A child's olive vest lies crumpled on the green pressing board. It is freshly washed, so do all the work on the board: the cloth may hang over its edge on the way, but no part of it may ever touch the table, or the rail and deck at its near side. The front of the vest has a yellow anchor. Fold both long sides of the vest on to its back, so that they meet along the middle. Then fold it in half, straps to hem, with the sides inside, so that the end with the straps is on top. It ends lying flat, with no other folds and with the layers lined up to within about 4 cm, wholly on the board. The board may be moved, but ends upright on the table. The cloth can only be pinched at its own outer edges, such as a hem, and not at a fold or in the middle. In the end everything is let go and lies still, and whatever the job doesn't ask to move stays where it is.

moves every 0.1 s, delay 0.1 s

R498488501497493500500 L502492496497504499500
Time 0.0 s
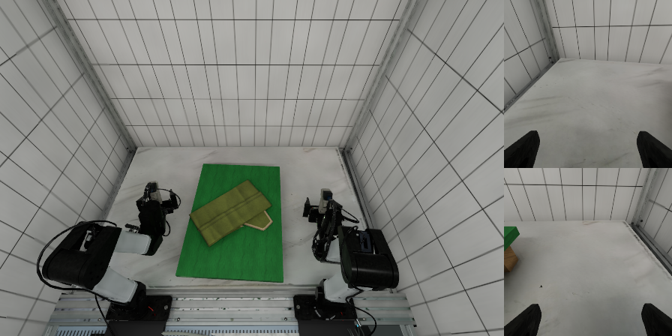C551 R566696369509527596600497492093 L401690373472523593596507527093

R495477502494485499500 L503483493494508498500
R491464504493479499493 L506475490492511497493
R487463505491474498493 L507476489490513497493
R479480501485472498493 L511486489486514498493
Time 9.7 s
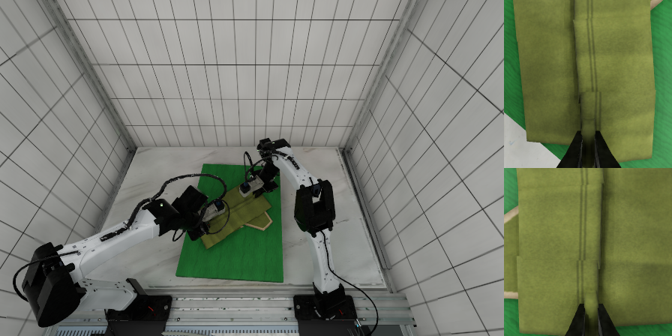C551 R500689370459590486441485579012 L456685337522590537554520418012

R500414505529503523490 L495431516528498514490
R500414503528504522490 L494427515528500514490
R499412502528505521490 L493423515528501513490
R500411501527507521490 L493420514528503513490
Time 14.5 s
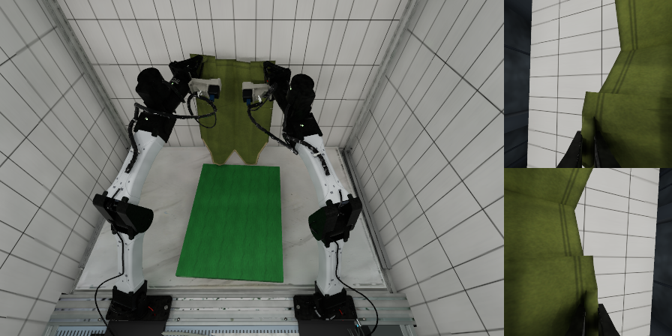C551 R507581420459471587496406466012 L459576420548469582500593536012

R511470488510501503490 L495486498508499498490
R510472488509500503490 L496488497506500498490
R507475488508500502490 L498489496505500498490
R504479489506500502490 L499491496504500499490
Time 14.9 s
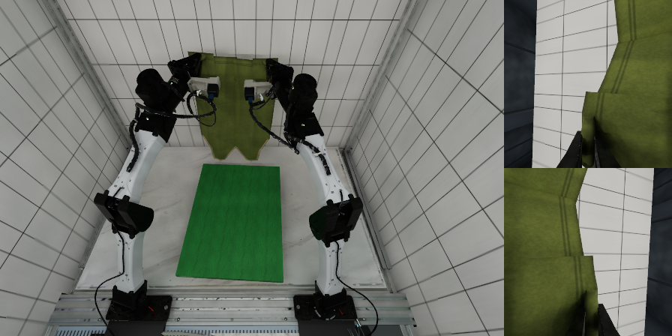C551 R509578419461466585497408462012 L458574420547464581501592540012

R502484491504500502490 L500494497
R501490493 L500497499
R501495495
R500498497
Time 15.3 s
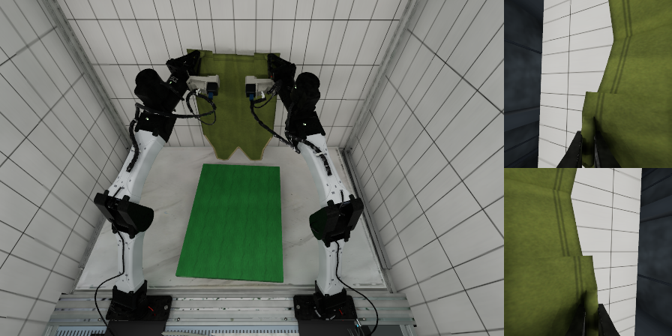C551 R510575418461462584498409458012 L458572419547462580502591542012

R500498497
R500498497
R501498498
R502498498 L500503501
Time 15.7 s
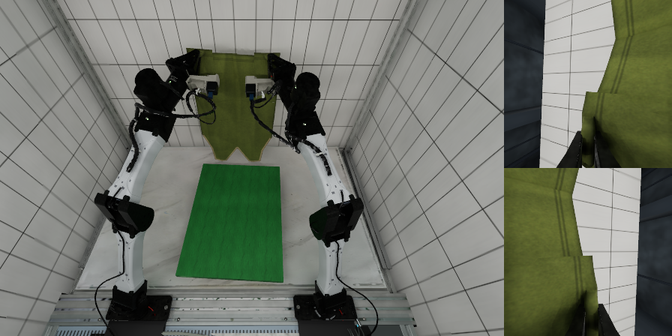C551 R510575418461462584498409458012 L458572419547461579502590543012

R502499498 L501504501
L501504501
L501503501
R500504503 L501503501
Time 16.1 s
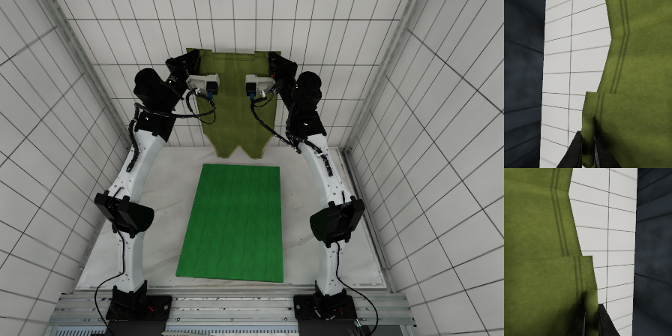C551 R510572416461461583499410457012 L458572419547461579502590543012

R499507505 L500502501
R499507505
R499506504
R499505504
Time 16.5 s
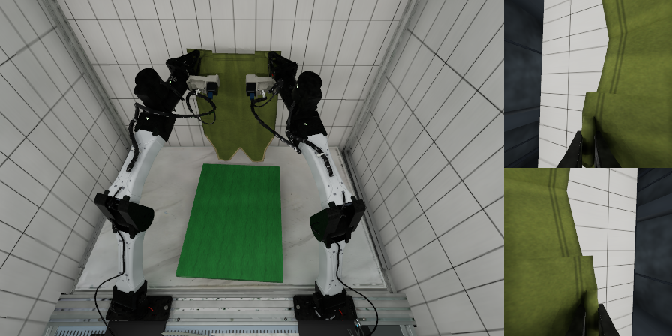C551 R510573416461461584498409458012 L458572419547462580502591542012

R499505504
R499505504
R499504503
R499504503
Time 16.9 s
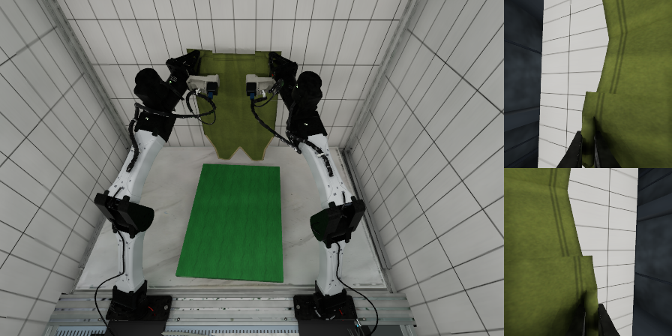C551 R511573417462462584498409458012 L458572419547462580502591542012

R499504503
R499504503
R499504503
R499503503
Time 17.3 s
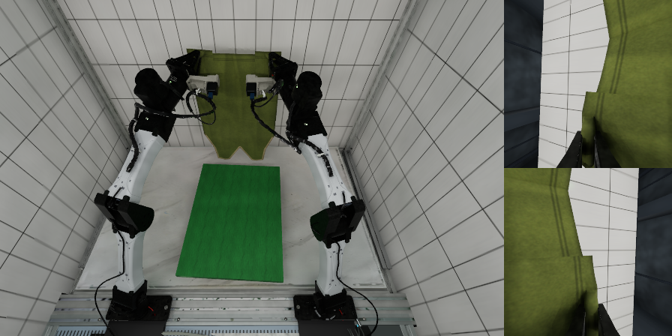C551 R511573417462462584498409458012 L458572419547462580502591542012

R500502502
R500502502
R499502502
R499502502
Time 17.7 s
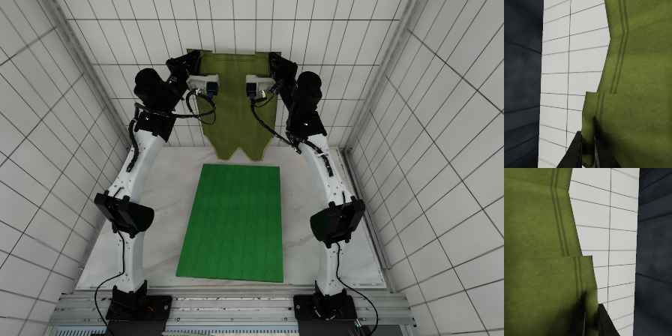C551 R511573417462462584498409458012 L458572419547462580502591542012

R499502502
hold
hold
R500498499
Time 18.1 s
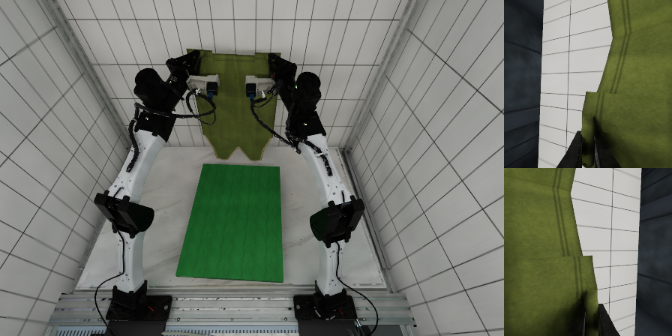C551 R510574418461463584498409459012 L458572419547462580502591542012

R500498499
R500498499
R501498499
R501498499
R500498499
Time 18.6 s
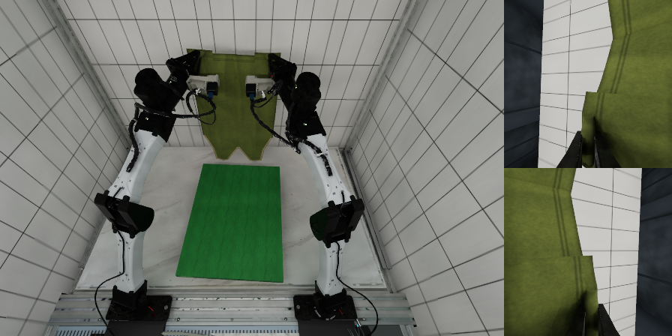C551 R510575418461463584498409459012 L458572419547462580502591542012

R500498498
R500498498
R500498499
R500498499
R500498499
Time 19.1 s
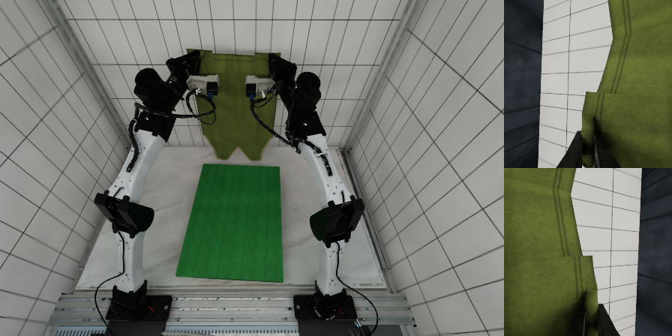C551 R510575418461463584498409459012 L458572419547462580502591542012

R501498499
R500498499
R500498499
R500498499
R500498499
hold
R500498499
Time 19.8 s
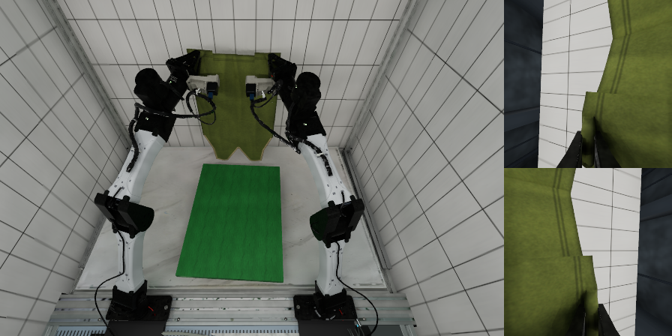C551 R510574418461463584498409459012 L458572419547462580502591542012

R501498499
hold
hold
hold
hold
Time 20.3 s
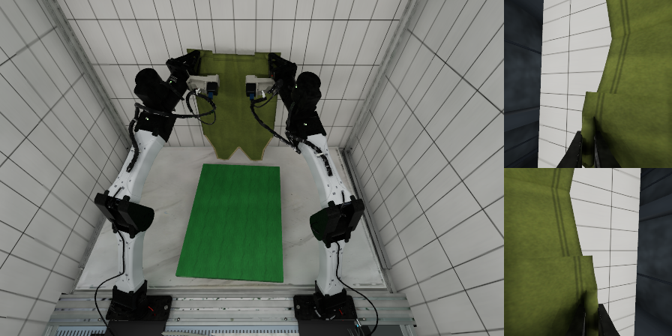C551 R510574417461462584498409459012 L458572419547462580502591542012

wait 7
R500513505498499500490 L500513505497500500490
R500525511495499500490 L501525510494500500490
R499530505491499500490 L500528505491500500490
R500526496488499500490 L498516491490500499490
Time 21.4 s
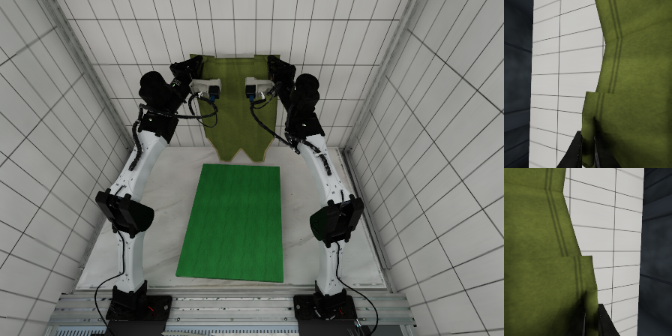C551 R509581420461467586497407463012 L459584425548471583499594534012

R502510478491499501490 L495491469495500498490
R503492462494500502490 L492470451500501496490
R504482453497500503490 L492461443502500496490
R502482452497500503490 L494464445502500496490
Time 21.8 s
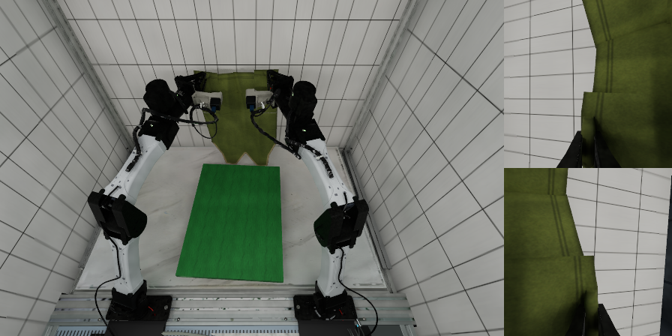C551 R511585415461475589496404472012 L457589419548480585498597524012

R499491456495500503490 L496473451500500496490
R499501462491500502490 L500486456496500497490
R499508466487501502490 L501494459491500497490
R500509467485501502490 L500495460489500498490
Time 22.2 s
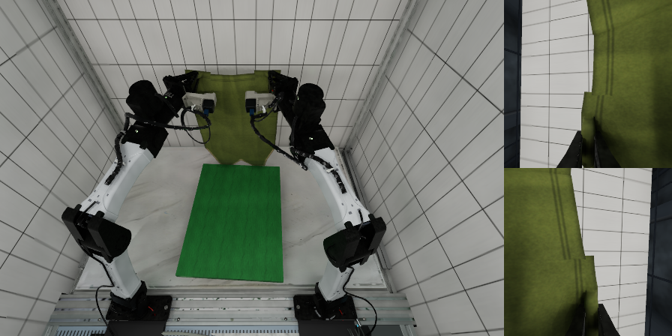C551 R510581404461476589498404473012 L456583408548480586499597524012

R500509475487501501490 L499494468491500498490
R501513478485501501490 L498497471489499498490
R501516481483501501490 L498503474486499498490
R500516481482501501490 L499505475485499499490
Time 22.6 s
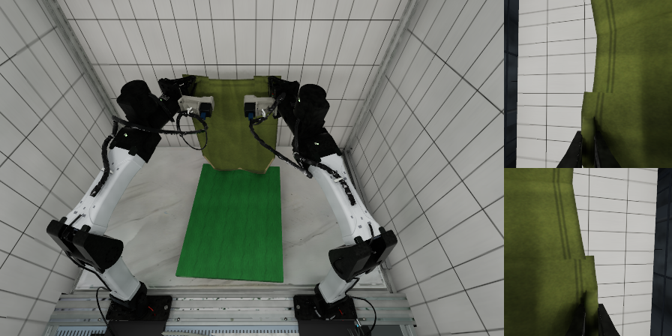C551 R510582397461486591498401484012 L456583401548488587498599514012

R501508481487500502490 L499498477490500498490
R503505483491500502490 L498493478494500497490
R504507486493500502490 L498491479496500497490
R503507488494500502490 L499492481497500497490
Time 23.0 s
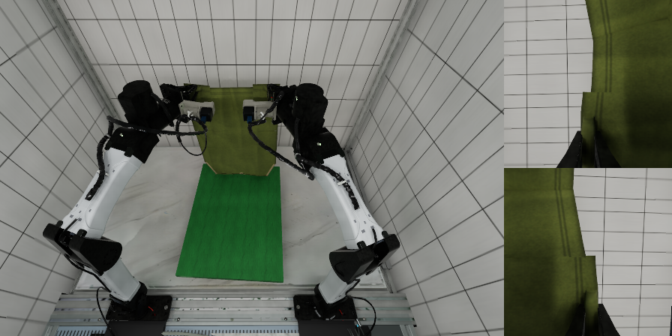C551 R509586394462498592498400497012 L456589398547501588497600500012

R502508489494500502490 L500492482497500497490
R501510490493500502490 L500492482498500497490
R501512490493500501490 L499492482498500497490
R500510491494500501490 L499490483499500497490
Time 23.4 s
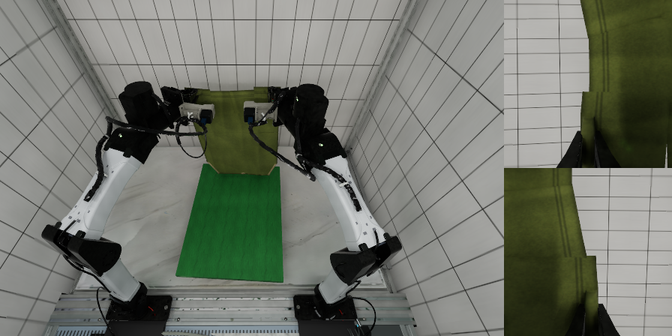C551 R510588393462501593499400500012 L456591398547505588497600496012

R500507491496500501490 L500488484500500497490
R500504491497500501490 L500488485501501497490
R500503491 L501487485502501497490
R500502491 L501486485502501497490
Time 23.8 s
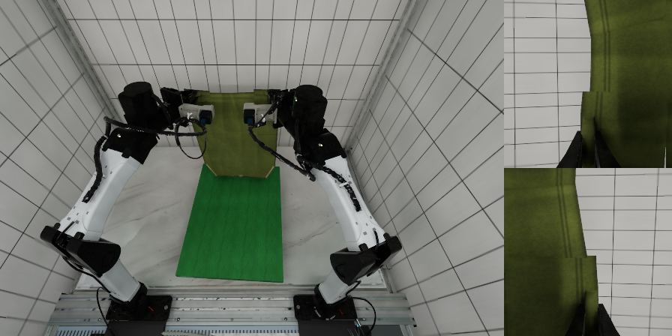C551 R510589393462503593499400503012 L455592397546507588497600494012

R500501491 L500486486502500497490
R501500492 L500487487502500497490
R501500495 L500493492
R500502499 L500499498
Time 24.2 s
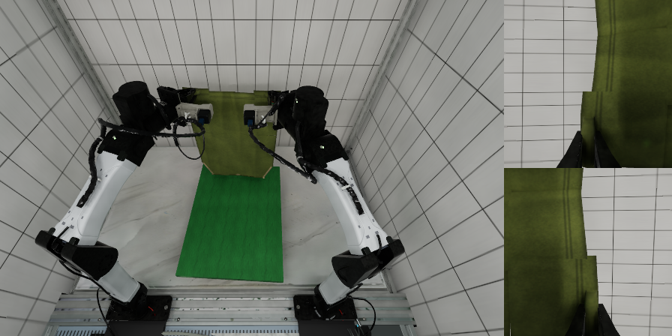C551 R510589391462503593500400504012 L455588393547504588499600496012

R499504501 L501504503
R499504502 L501504504
R499503502 L501503504
L501502503
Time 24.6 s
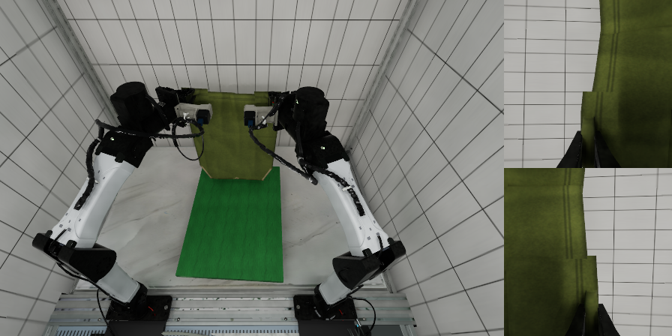C551 R510590391462504593500400505012 L455588393547504588500600496012

L501502503
L501502503
L501502503
L501502503
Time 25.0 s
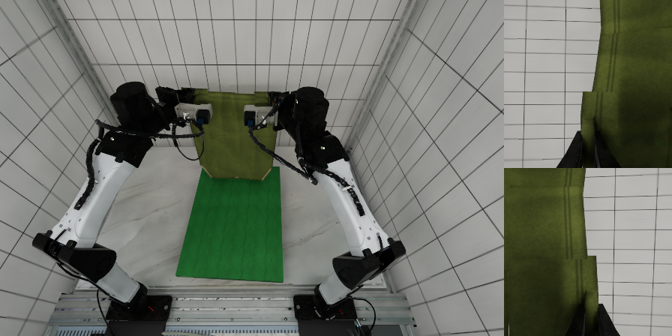C551 R510590391462504593500400505012 L455587393547504588500600496012

L501502503
L501503503
L501502502
hold
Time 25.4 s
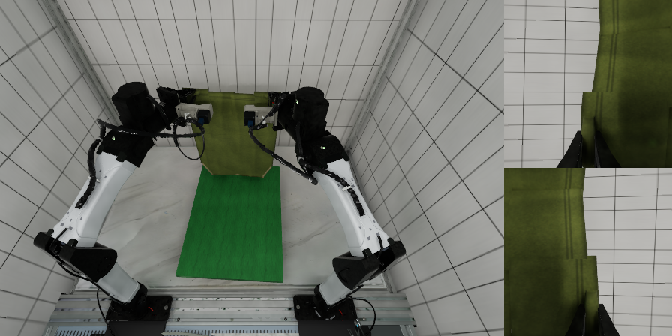C551 R510590391462504593500400505012 L456588394547504588500600495012

hold
hold
hold
hold
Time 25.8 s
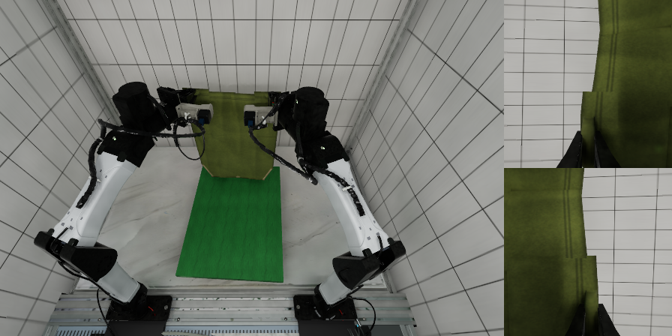C551 R510590391462504593500400505012 L456588394547504588500600495012

hold
hold
R499507492496500500490 L499506490496500500490
R499513482492500501490 L499513481492500501490
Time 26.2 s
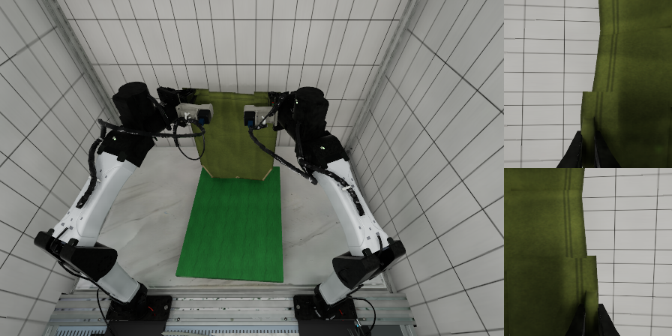C551 R510590391462505593500400505012 L456588394547504588500600495012

R499519477490500501490 L498519476490500501490
R503520473491500501490 L496517471491500500490
R506518472493501501490 L494515469493500499490
R506517473494501502490 L494515470494500499490
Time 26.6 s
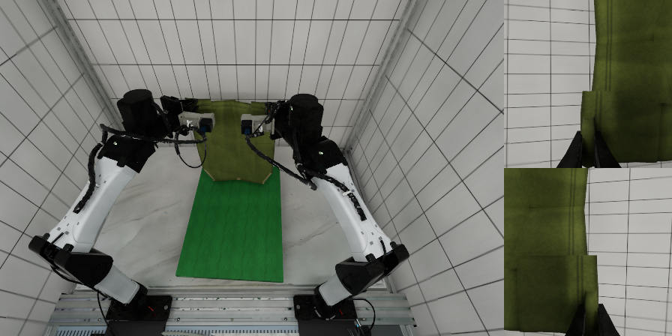C551 R508598385462514591499401515012 L456596389547513587498599486012

R504517472496501502490 L495516470495500499490
R504517471496501502490 L495515469496499499490
R504516465498501502490 L495514464497499499490
R504512462499501502490 L494511460
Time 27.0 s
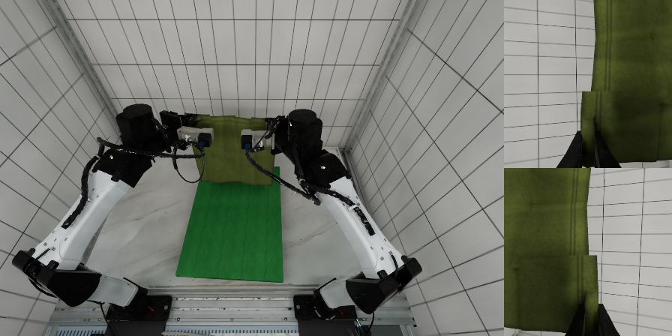C551 R508605378462520590498402521012 L456604381547519586497598480012

R504513459 L493511458500499498490
R505513460501502503490 L493512458
R505512469501502503490 L494508468
R506516475501503503490 L494514473501498498490
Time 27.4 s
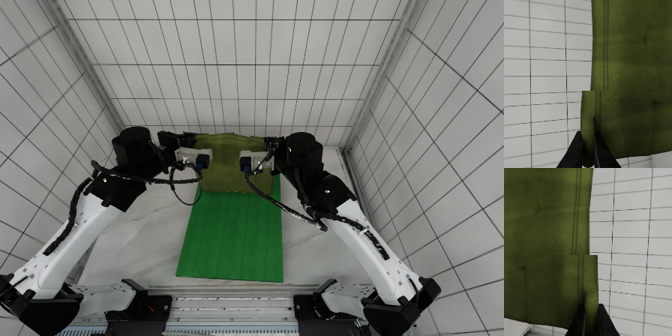C551 R507612365460523589497403523012 L455611369547522585496597477012

R505521478502503503490 L494519476501498498490
R504525478502503503490 L495524477
R505526481503502503490 L495526479502499498490
R505525484505503504490 L495525482504499497490
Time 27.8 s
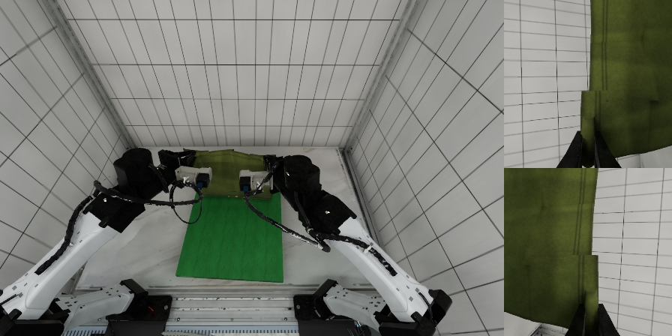C551 R507624357461525589496403525012 L455622360547524585496597476012

R505521488505503504490 L495522486504499497490
R503519483505502505490 L496518481505499496490
R504516478506502505490 L496514476506499496490
R504509480506502505490 L496507478506499496490
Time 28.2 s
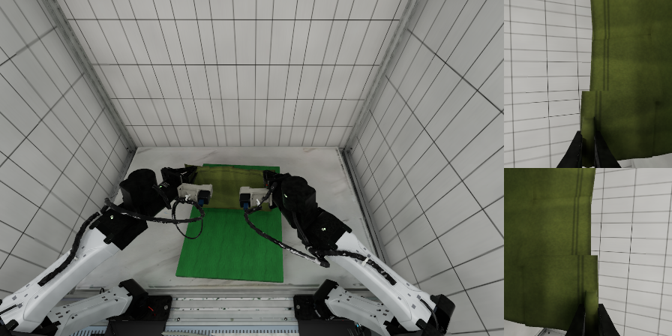C551 R507635351461524589495403524012 L454634354547523585495597477012

R505507477506502505490 L495505475505498496490
R505507474505503505490 L495507473505497496490
R504516468505503504490 L494515467504498497490
R506519467504504503490 L492519466503497498490
